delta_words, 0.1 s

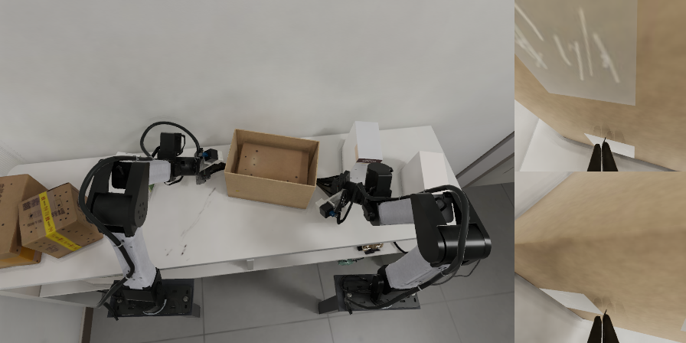R 203 850 411, -79 38 48, -20 -90 39, 0. L -89 851 464, 91 37 20, 14 19 -97, 0. Camera 920, 1 89 46, 100 -2 0

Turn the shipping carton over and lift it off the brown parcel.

R left 13 up 4 away 2 ccw 1 tipleft 1 L right 15 up 4 near 8 tipnear 1 cw 1 tipright 1
